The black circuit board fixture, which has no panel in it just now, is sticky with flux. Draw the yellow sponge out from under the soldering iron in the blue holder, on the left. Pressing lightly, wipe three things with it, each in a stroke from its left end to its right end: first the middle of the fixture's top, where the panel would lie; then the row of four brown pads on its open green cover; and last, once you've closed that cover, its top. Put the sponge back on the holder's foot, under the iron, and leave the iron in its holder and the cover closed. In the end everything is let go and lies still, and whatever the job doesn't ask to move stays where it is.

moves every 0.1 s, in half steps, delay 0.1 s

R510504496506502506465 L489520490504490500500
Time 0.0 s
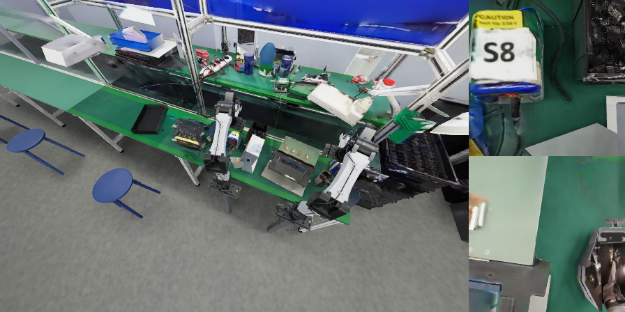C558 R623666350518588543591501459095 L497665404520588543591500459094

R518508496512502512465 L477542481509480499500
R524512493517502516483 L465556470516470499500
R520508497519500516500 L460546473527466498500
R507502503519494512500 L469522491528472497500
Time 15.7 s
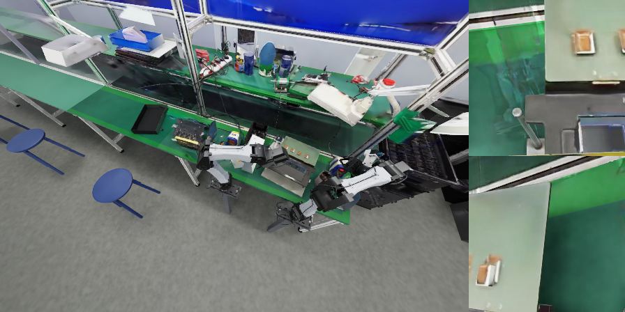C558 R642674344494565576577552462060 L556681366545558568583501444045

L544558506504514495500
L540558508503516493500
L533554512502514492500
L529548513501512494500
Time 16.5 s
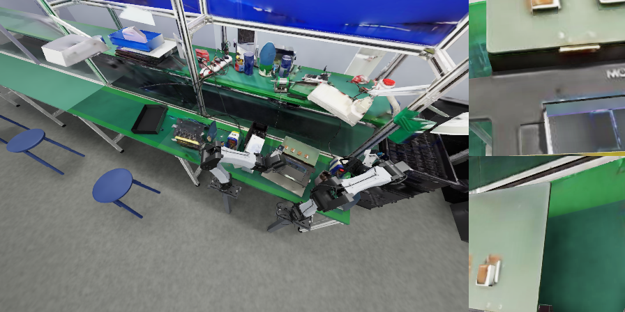C558 R642674344494565576577552462060 L563701368553557563577499436045

L513514506501506497500
L511512507
L510514508502504499500
L507516507
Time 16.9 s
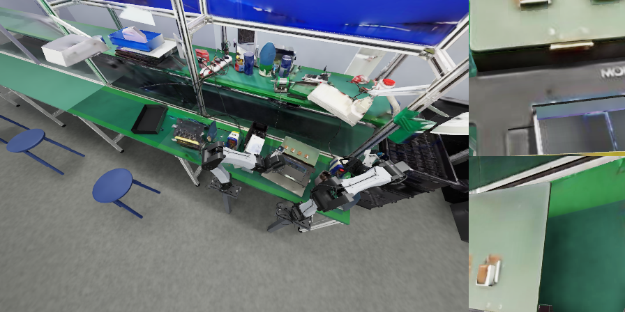C558 R642674344494565576577552462060 L565703368555556562576498435045

L506518506501506502500
L505510504
L505504504
L504500502
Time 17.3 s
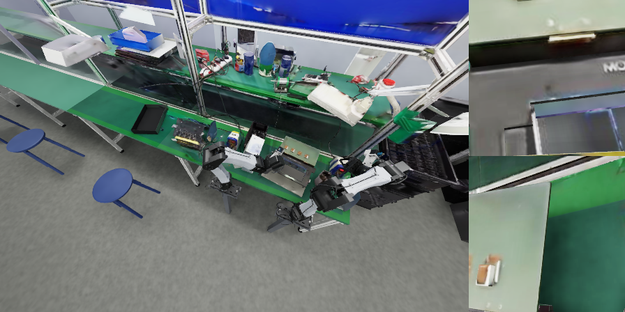C558 R642674344494565576577552462060 L565705369557556561575497433045

hold
L500502504
L500502504
hold
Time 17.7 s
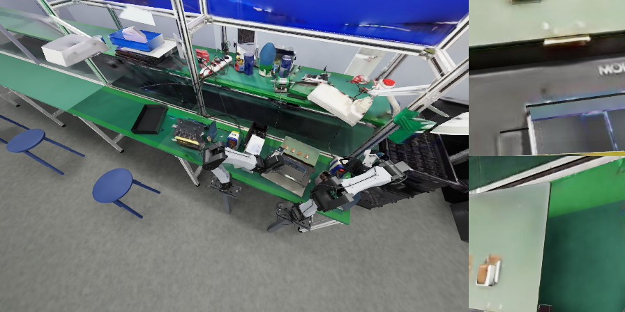C558 R642674344494565576577552462060 L566705369557555561574497433045

hold
hold
hold
hold
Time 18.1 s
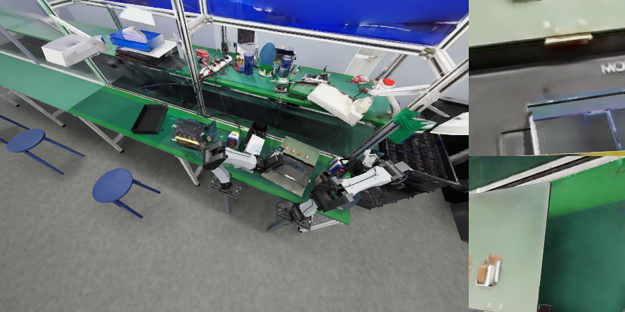C558 R642674344494565576577552462060 L565706369557556561574498432045

L499512503
L499526503
L499538503
L499544503
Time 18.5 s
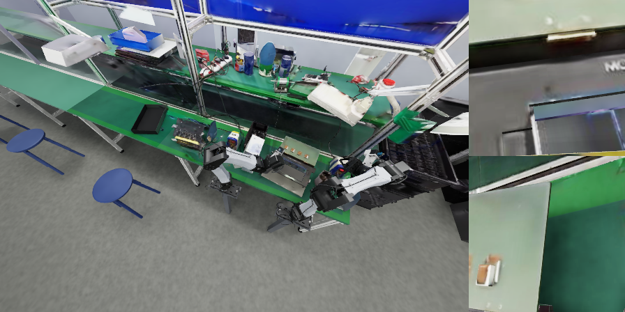C558 R642674344494565576577552462060 L565708369556556561574499433045

L523526488501504497500
L540518473500508500500
L554520457499514503500
L564518444495518503500
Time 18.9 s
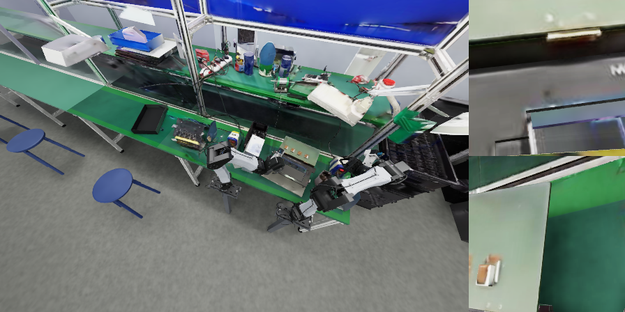C558 R642674344494565576577552462060 L568710370557553563575499434045

L568520435493522504500
L569520429493524504500
L570522426491526505500
L568524427491526505500
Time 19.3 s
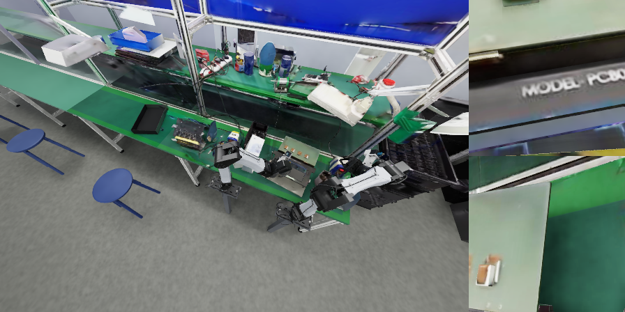C558 R642674344494565576577552462060 L578710365560551561571500429045

L568524427491526505500
L569524425491526505500
L569526422491526505500
L571526421490528506500
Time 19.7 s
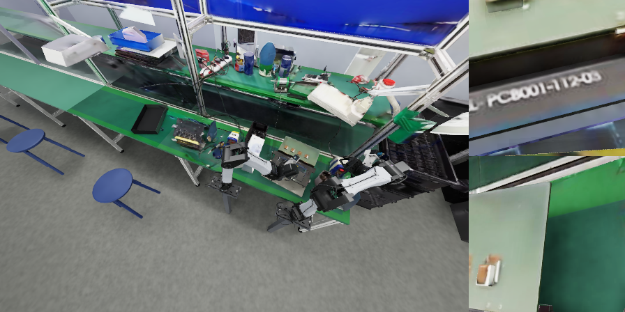C558 R642674344494565576577552462060 L590710358565550557565501424045

L568528420491528508500
L568528420491530508500
L566530420491530508500
L563532419492528510500
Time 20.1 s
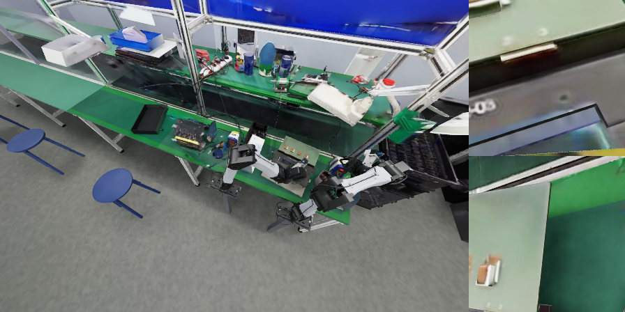C558 R642674344494565576577552462060 L601710351570550552559500420045

L542506432492524510500
L522480444492520510500
L502452468492514510500
L489426493495504508500
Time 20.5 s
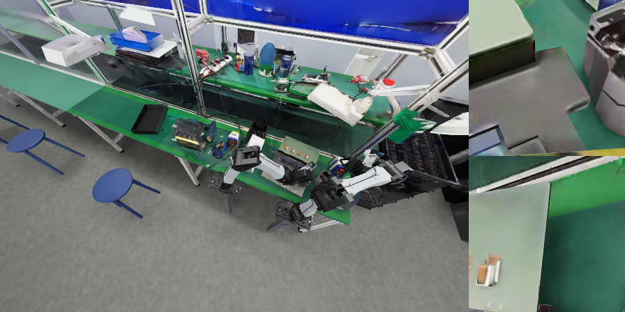C558 R642674344494565576577552462060 L607709345572552545553499415045

L476424529498494501500
L464430553501486494500
L456448577502478492500
L464472560502482496500
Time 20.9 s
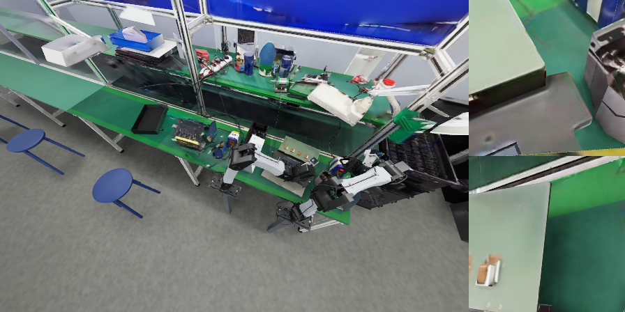C558 R642674344494565576577552462060 L604699351571553546556498417045

L461484559503482498500
L462482564504480495500
L453474580505474492500
L464466567505478490500
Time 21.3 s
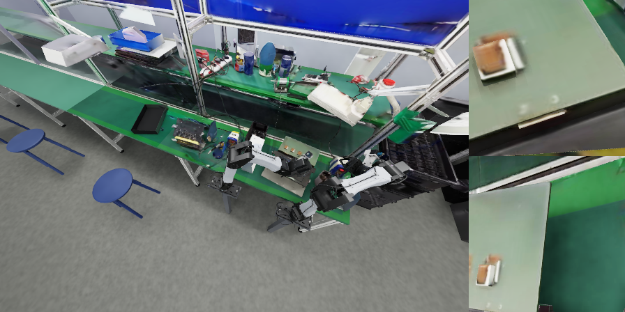C558 R642674344494565576577552462060 L599701361565554553563500422045

L467460565505478485500
L465460566505478485500
L459462582505474485500
L467462565506478487500
